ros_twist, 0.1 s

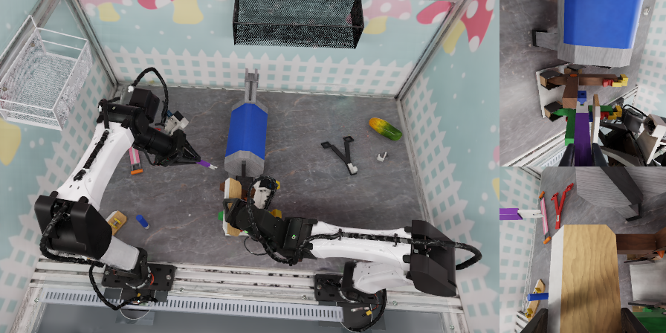R 169 35 167, 63 56 -55, 3 -72 -70, 56. L 271 151 230, 4 -70 -71, 4 -71 70, 12. Camera -145 -12 944, 49 2 -87, 6 -100 1

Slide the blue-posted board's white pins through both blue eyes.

right_twist: {linear: {x: 0.000, y: 0.000, z: 0.000}, angular: {x: 0.00, y: 0.00, z: 0.00}}
right_gripper: {position: 0.015}
left_twist: {linear: {x: 0.000, y: 0.000, z: 0.000}, angular: {x: 0.00, y: 0.00, z: 0.00}}
left_gripper: {position: 0.000}
